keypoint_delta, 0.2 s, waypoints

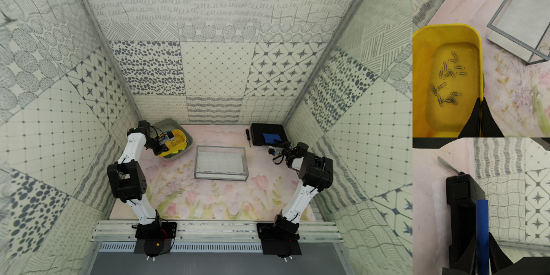R 476 783 606, -36 23 90, 3 -96 26, 19. L -236 719 497, 45 85 27, 50 1 -87, 4. Camera 872, 0 77 64, 100 0 0

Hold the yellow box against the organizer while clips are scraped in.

R503514527499467510497503497 L479490564497493527498492517
